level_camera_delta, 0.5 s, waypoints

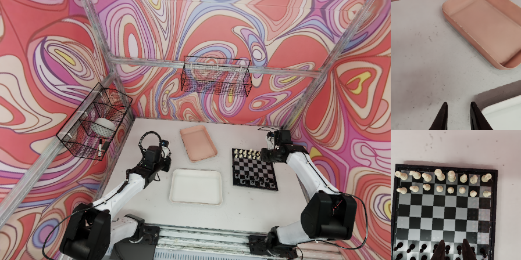R 394 727 446, 3 89 46, 100 0 -7, 18. L -134 748 440, 24 66 71, 95 0 -32, 22. Camera 882, 2 76 65, 100 -3 0

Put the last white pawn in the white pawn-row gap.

R482479455486496501499 L500500500500500500501
